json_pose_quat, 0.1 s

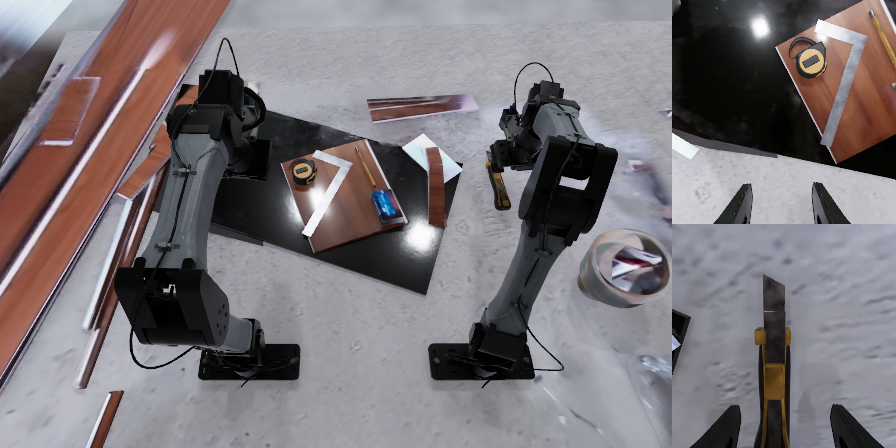R 447 -356 58, 22 -1 -98, 7 -100 3, 60. L 318 212 236, 40 -6 -91, -13 -99 1, 41. Camera -165 38 874, 49 2 -87, 0 -100 -2
{"right": {"position": [0.447, -0.356, 0.058], "rotation": [0.010, 0.993, 0.039, 0.110], "gripper": 0.060}, "left": {"position": [0.318, 0.212, 0.236], "rotation": [0.020, 0.977, -0.061, 0.206], "gripper": 0.041}}

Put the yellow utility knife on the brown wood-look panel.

{"right": {"position": [0.436, -0.350, 0.021], "rotation": [-0.002, 0.997, 0.034, 0.074]}, "left": {"rotation": [0.019, 0.977, -0.061, 0.205], "gripper": 0.042}}
